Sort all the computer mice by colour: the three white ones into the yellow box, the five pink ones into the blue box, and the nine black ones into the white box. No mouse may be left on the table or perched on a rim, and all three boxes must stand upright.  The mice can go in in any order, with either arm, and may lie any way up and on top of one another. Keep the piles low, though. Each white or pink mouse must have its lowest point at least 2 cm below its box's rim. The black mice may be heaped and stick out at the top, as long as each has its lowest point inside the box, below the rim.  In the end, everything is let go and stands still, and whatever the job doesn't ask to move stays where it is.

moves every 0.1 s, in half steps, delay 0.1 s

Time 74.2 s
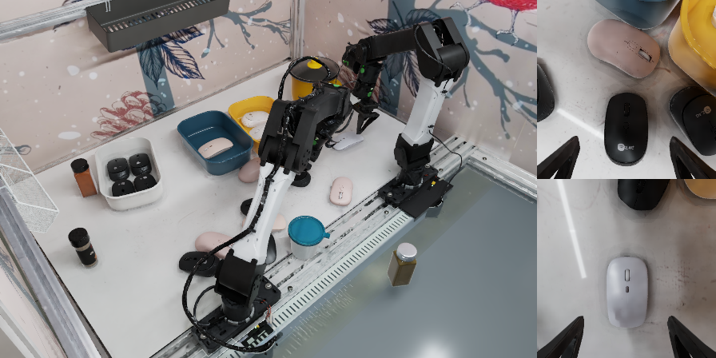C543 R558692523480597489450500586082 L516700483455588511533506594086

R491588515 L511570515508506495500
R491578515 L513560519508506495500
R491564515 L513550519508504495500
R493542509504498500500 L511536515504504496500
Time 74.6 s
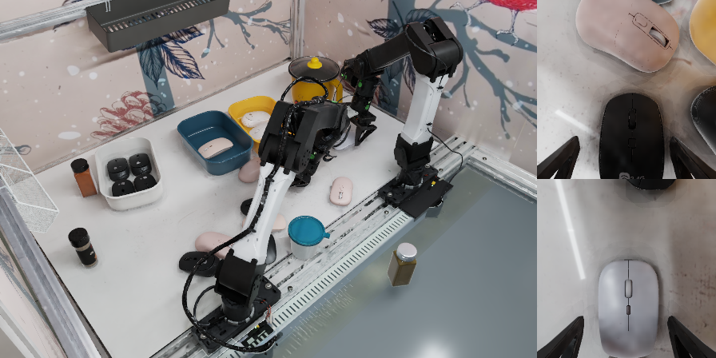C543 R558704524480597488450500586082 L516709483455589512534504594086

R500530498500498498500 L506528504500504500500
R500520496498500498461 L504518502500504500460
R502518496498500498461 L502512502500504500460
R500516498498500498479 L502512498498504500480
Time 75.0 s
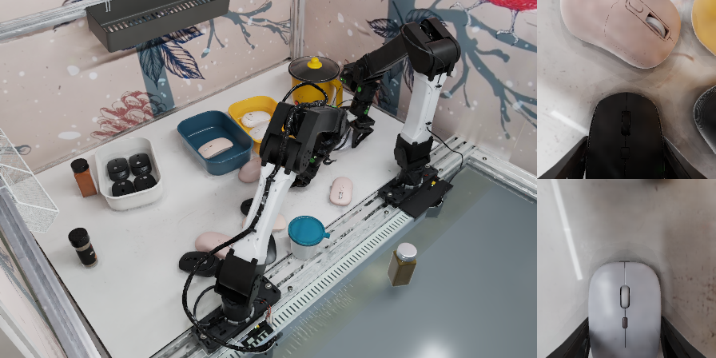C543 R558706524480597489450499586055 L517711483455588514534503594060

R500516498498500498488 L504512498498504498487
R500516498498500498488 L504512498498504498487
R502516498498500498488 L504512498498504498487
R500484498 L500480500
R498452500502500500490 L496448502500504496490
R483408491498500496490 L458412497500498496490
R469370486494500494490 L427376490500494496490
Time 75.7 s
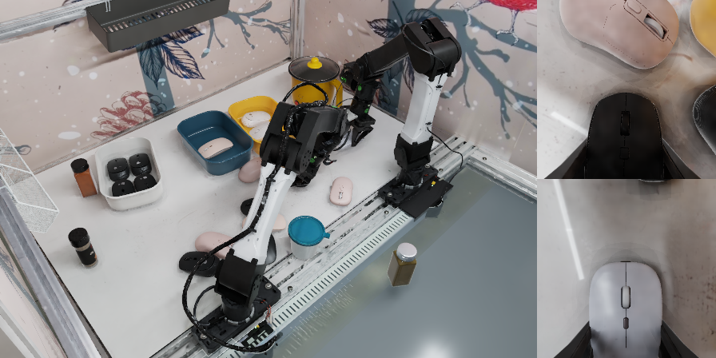C543 R557701524479597489450499586055 L516711483454588512535505593060

R425380482491502489490 L384354497506484494490
R396408474485506483490 L356354497508478495490
R368450473486510479490 L340384491508474497490
R353478482488514475490 L339410487506474496490
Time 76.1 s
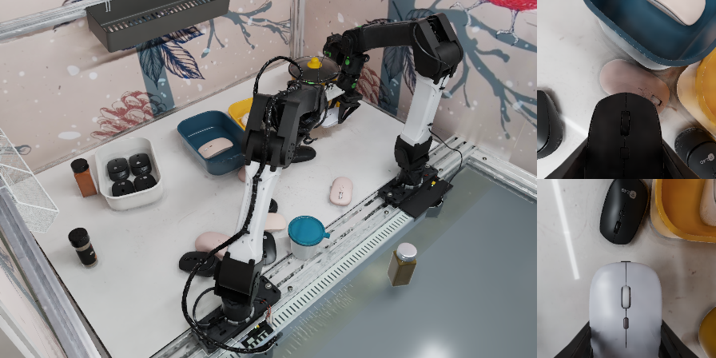C543 R539681523481597488445499584055 L495691484455589511523499597060

R348498490492518475490 L337432487506472498490
R346506494494520477490 L336440491508472499490
R366514493495520482490 L334456493508470499490
R386520493497518482490 L332468493510470501490
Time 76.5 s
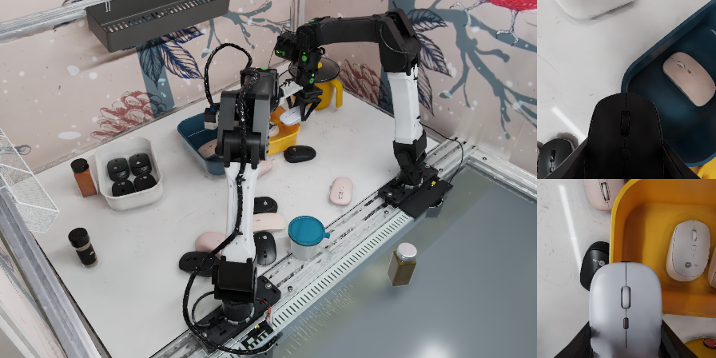C543 R511681522488598485448506585055 L467686482453588502504499600060

R426520492497514484490 L332472499512470501490
R450518494499512488490 L333472507516472503490
R480514496499508490490 L330478513520474504490
R492512497501506492490 L330490517518474505490
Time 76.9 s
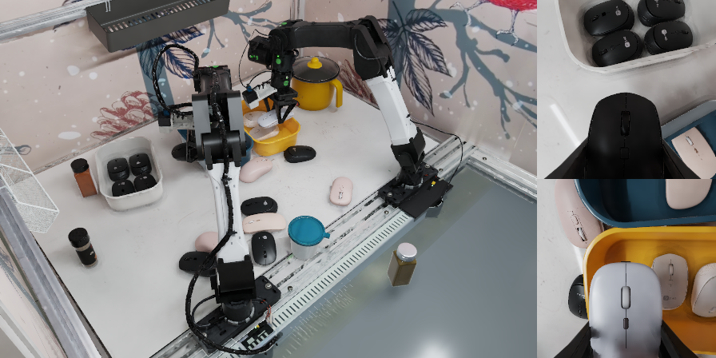C543 R501682522491598484452509587055 L443685480453588496486497599060

R496512500500504494490 L330506515516476505490
R496512500502502494490 L330512519516478505490
R494512500 L350512516514484505490
R492512499 L366508518514490505490
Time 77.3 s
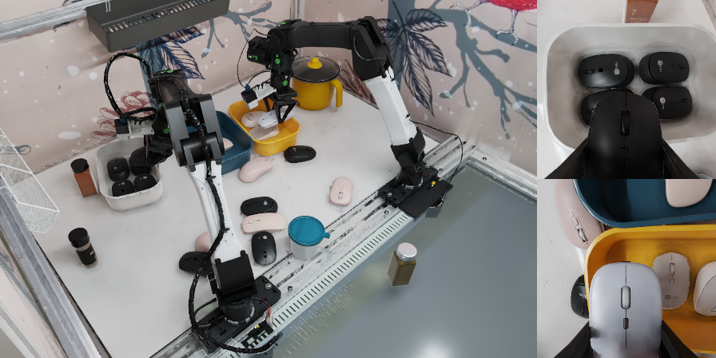C543 R501682521492598484453511588055 L415689479453588491470493595060

R492512499 L406500517514496505490
R492512499 L436494519512500503490
R492512499 L466486521512502503490
R492512499 L480482523512504503490
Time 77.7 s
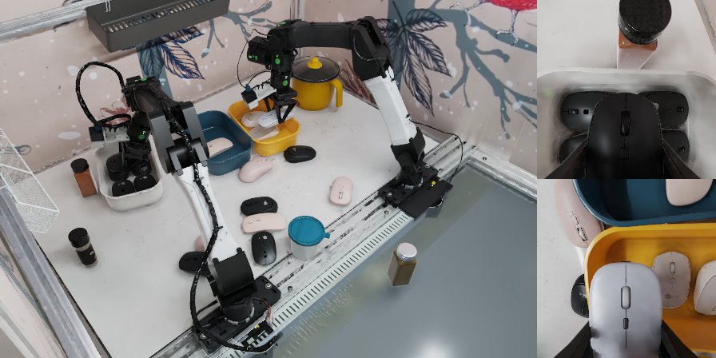C543 R501682521493598484453511588055 L400692479452587490465491593060

R492512499 L489484515510504501490
R490512499 L489484515510502501490
R492512499 L489484515510502501490
R492510501 L489482515510502501490
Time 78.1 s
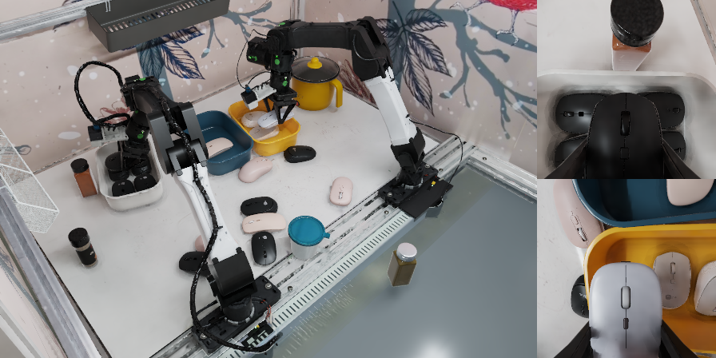C543 R501682521493599484453511588055 L400692480452587490465491593060

R494510502 L489482515510502501490
R492508501 L489482513510502501490
R492510501 L489484513510502501490
R492510501 L489484513510502501490
R494510502 L489484513508502501490
R494510502 L489484513508502501490
R494510502 L489484513510502503490
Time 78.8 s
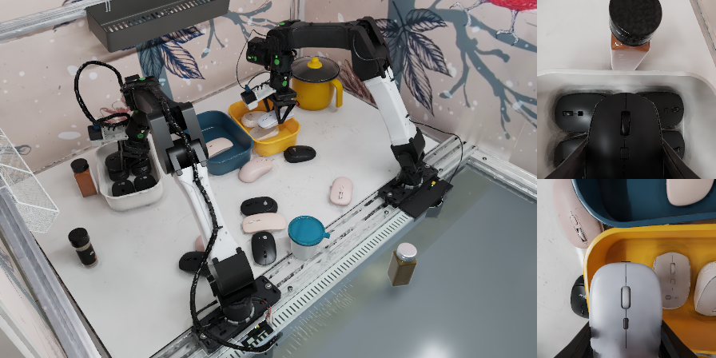C543 R501682521493599485453511588055 L400692480452587491466491593060

R494510502 L489484511510502503490
R494510502 L489486509508502501490
R494508502 L489484509508502501490
R494504502 L489482511510500501490
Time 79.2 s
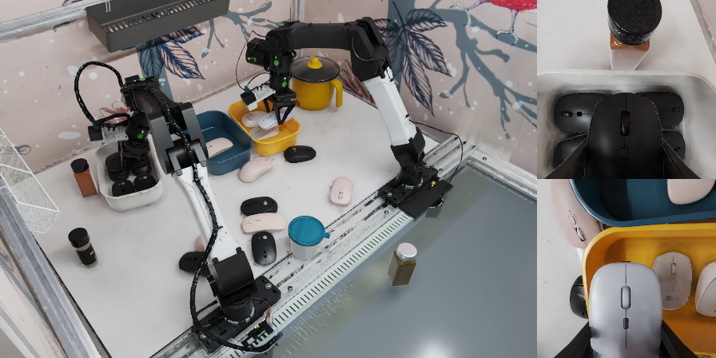C543 R500684521494599485454511588055 L400692480452587491466491594060

R494500502 L489480511510500501490
R496498502 L489480511510500503490
L489480511510500503490
L489480511510500503490
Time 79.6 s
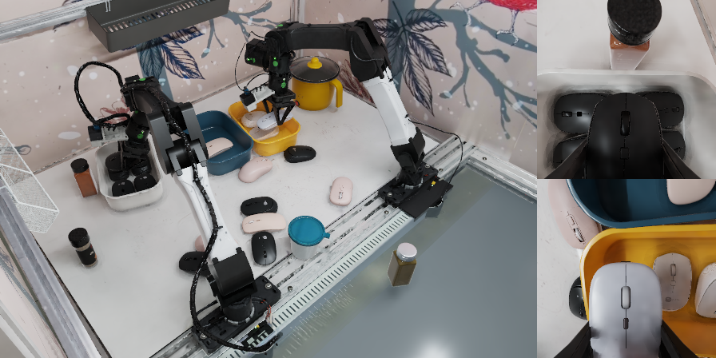C543 R500684521494599485454511588055 L400692480452587491466491594060

L489480511510500501490
R496520504514498499490 L497498512502498496490
R493540508528496496490 L505514514497496492490
R496564506528496496490 L507534511497496492490
R495566508522498500490 L512552499495496490490
R493548517518500505490 L512544495499496492490
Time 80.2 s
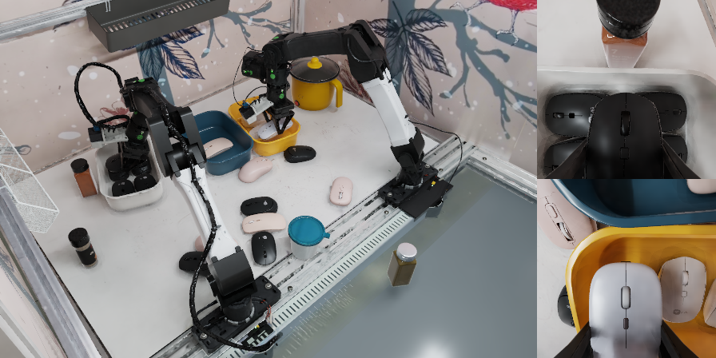C543 R500694519501600493451506587055 L400698480455588486464496593060

R490536521513502509490 L506534504
R493524515508502507490 L499524514508498501490
R499518508 L494514522512498503490
R502508506502500502514 L494504524514500503514
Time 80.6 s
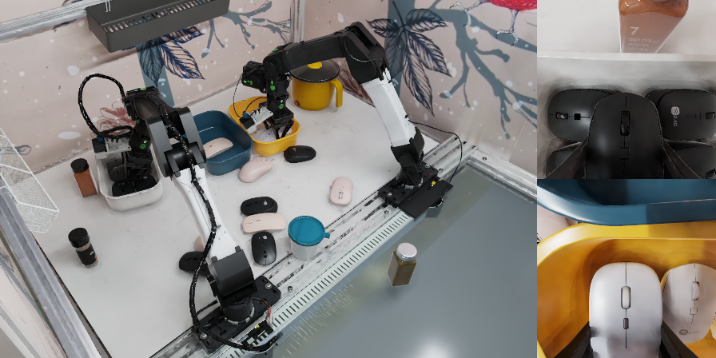C543 R499699520498600498451501587055 L401703479456588484463499593060

R506508504502500500508 L494498522512500503508
R506504504502500500505 L497496518510500501505
R506504502 L497492518510500501500
R508504503 L499492516510500501500
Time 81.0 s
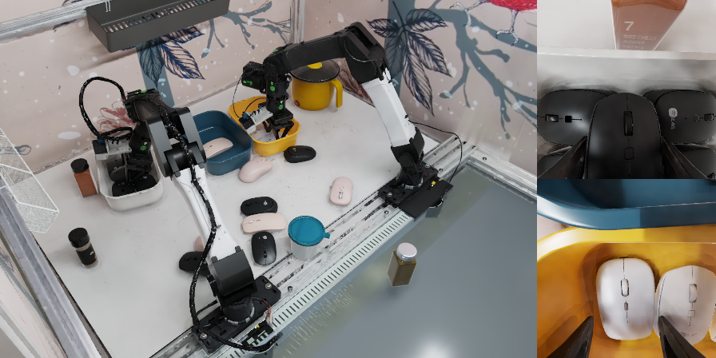C543 R499699521498600498451501587063 L400704480456588485463498593068

R508504503 L499492516510500501500
R508504501 L499492516508500501500
R508478501 L499464516510500501500
R508450501502500502500 L501436516512500503500
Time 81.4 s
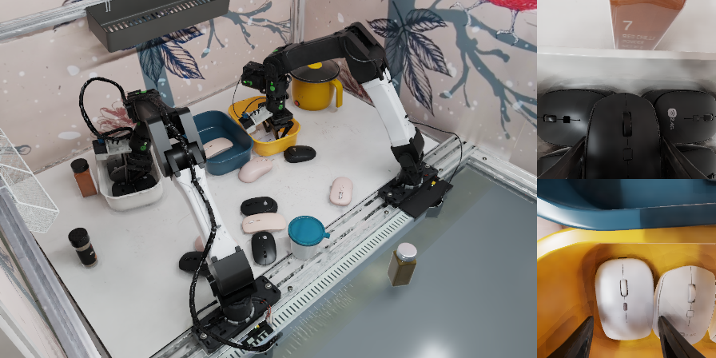C543 R499699521498600498451500587063 L400704480456588485463497593068

R523396490500500498500 L526392500512502501500
R536348481498502496500 L553360484508502499500
R562348447494488502523 L603372468503506486460
R589372413489476507523 L641394463502508476460
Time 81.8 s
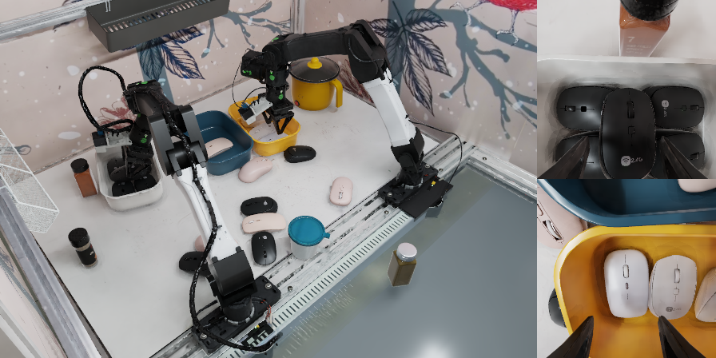C543 R500684520497600499451500587073 L405692478456589485465498593048

R620444375477456508513 L668444451497512462460
R627502360469440512500 L681488442494514451479
R622536357464428519500 L683510438492516445490
R607544362462422529500 L681510440495516441500
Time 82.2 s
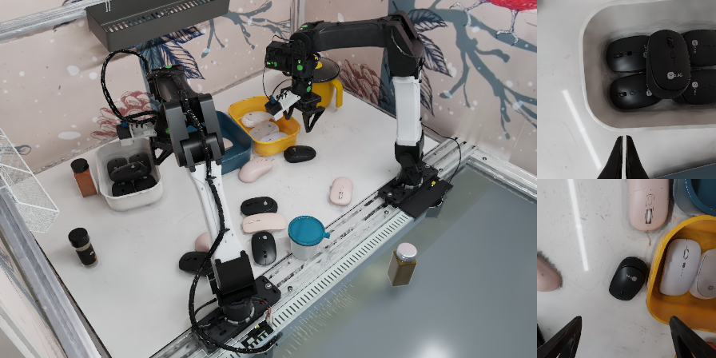C543 R523680500499599485433510574085 L432689469473594481474512596005

R595536363463422541500 L683502448499516440500
R591534361462424547500 L685500448501518438500
R582530372468436546500 L689500447501518438500
R571526383473446542500 L689500447503516440500
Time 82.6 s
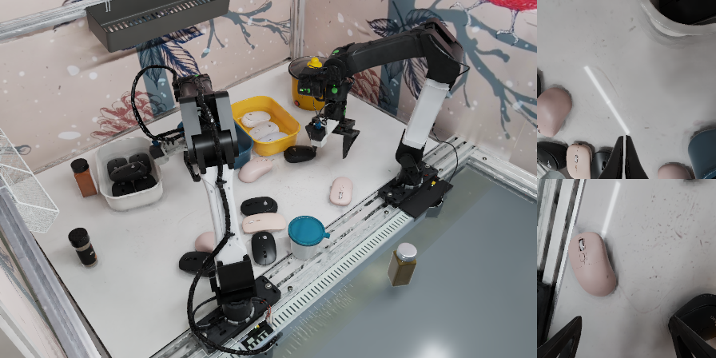C543 R543687480494594466411510544086 L459692458497597476489524596004

R547520415480462530500 L670498457506512448500
R531516438482476521500 L653496466510508455500
R511508465487488513500 L614496483509502467500
R506504476489492509500 L583498493506496474500
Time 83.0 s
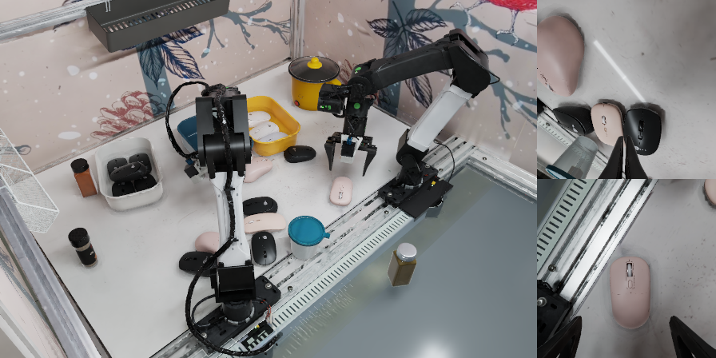C543 R551690470490590458405503530086 L482695449514595471504528596004

R501498484493494508500 L548494504507494483500
R503498488494496506500 L530490506507494487500
R505498488494496506500 L517486507509494491500
R505498490494498506500 L513484507507494492500
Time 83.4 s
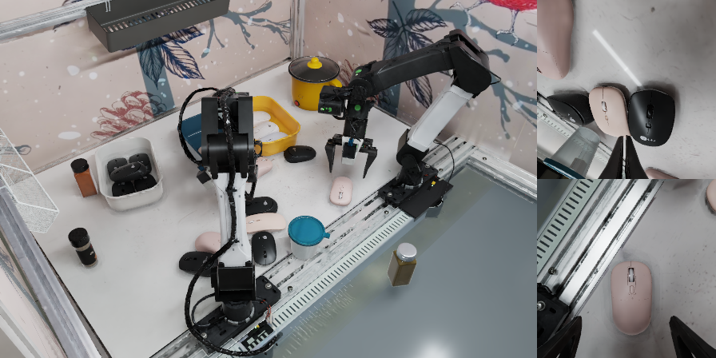C543 R550690470490590458404502529086 L487696449518594472505528596004

R505500490494498504500 L511482507507494492500
R505500490494498504500 L514482505507494492500
R505500490496498504500 L514482505507494492500
R505500490496498504500 L512482505507496492500
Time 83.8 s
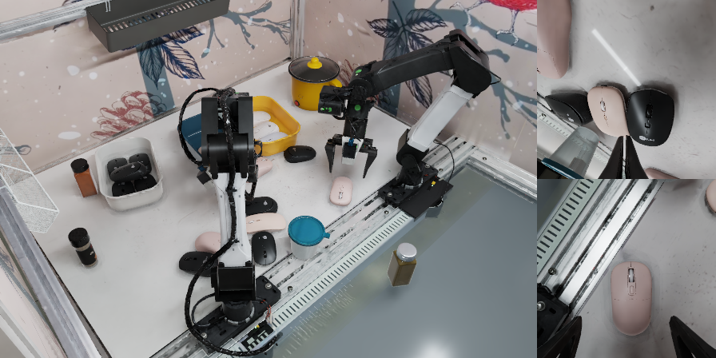C543 R550690470489590458404502529086 L487696449518594472504528596004

R507500491494498504500 L512482505507496492500
R507500491494498504500 L512482505507496492500
R507500491494498504500 L512482505507496492500
R507500491494498504500 L512482505507496492500
R507500491496498504500 L512482505507496492500
R505498492 L510484505506496494500
R502498494 L508486505504498496500
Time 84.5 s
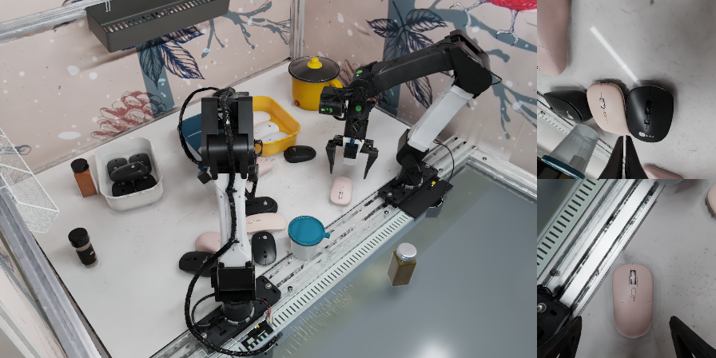C543 R551690469489589457404502528086 L488695450520594474504526597004

R502500496 L504494502
R502500496 L502498502
hold
hold
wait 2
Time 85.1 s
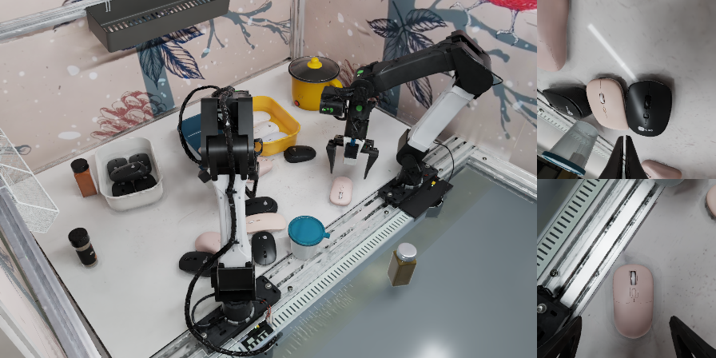C543 R551690469488589456404501528086 L488694450521594475504525597004

hold
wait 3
L480504502
L458508503
L444512502
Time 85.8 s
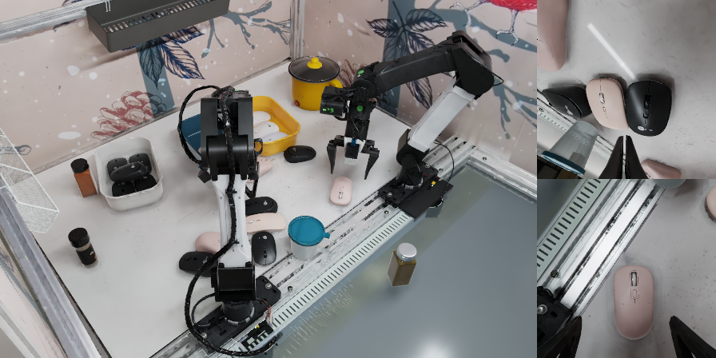C543 R551690468488589456404501528086 L487694450522594475503525597004

L438516501
L462532501500504500500
L482546501502506502500
L496562496500508502500
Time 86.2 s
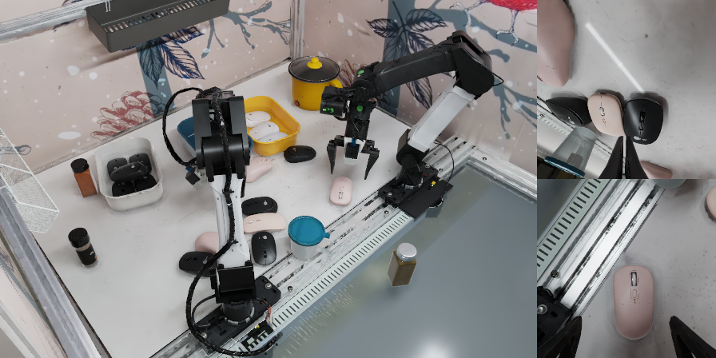C543 R551690468488589456404501528086 L481695451523595478501523597004

L501572488498506502500
L503566490498506502500
L501558492
L501544492
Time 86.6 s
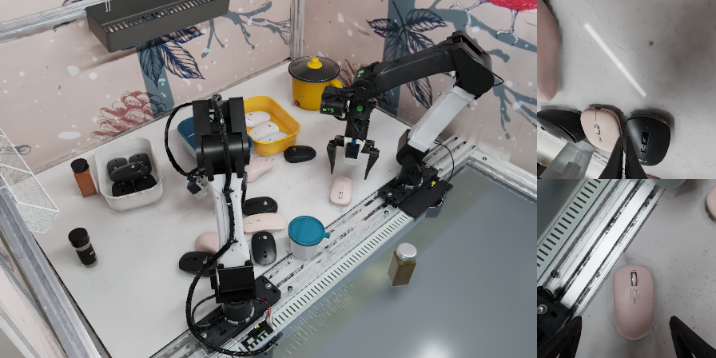C543 R551690468488589456404501528086 L481702449524594477501523597004

L503536490496504502500
L505528492496504502500
L506522494496504502500
L520520502494504502500
